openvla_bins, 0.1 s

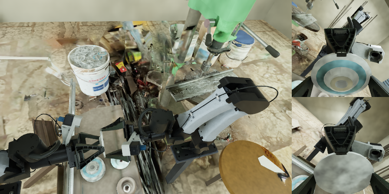R -127 145 554, -95 15 -26, -12 -99 -12, 86. L -144 150 551, 96 -16 24, 25 9 -96, 89. Camera 739, 13 -64 -76

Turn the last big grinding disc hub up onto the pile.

128 128 128 128 128 128 255 128 128 128 128 128 128 215
